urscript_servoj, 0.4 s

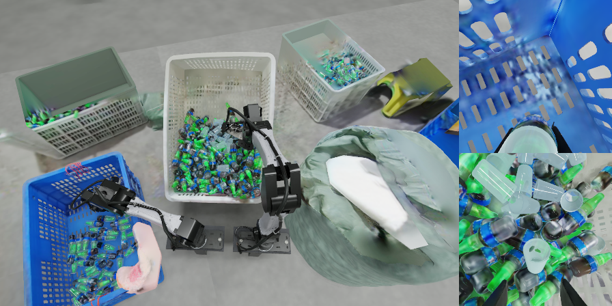R joints 11 96 74 -42 -3 -61, 394 -45 442, 43 15 -89, 87 -33 37, 44. L joints 71 172 114 -22 33 67, 246 579 77, 55 -2 -83, 1 -100 3, 30. Camera -173 14 1304, 50 0 -87, 4 -100 2
servoj([0.1859, 1.6702, 1.2875, -0.7306, -0.0520, -1.0606]) # right
rq_move(132) # right
servoj([1.2465, 3.0062, 1.9912, -0.3761, 0.5696, 1.1669]) # left
rq_move(172) # left

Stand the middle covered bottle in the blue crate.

servoj([0.1859, 1.6738, 1.2917, -0.7318, -0.0542, -1.0606]) # right
rq_move(130) # right
servoj([1.2361, 3.1064, 2.0972, -0.3614, 0.5803, 1.1622]) # left
rq_move(200) # left
